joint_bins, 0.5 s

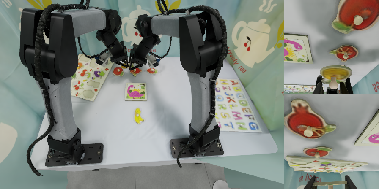R joints 21 123 97 -53 -30 113, 389 14 77, -3 53 -85, -100 -3 2, 38. L joints -18 119 97 -60 22 -112, 386 36 93, 0 -39 -92, 100 4 -1, 23. Camera -104 3 580, 54 -6 -84, -6 -100 3

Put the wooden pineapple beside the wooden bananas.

118 100 86 132 129 113 75 147 119 123 107 119 205 67
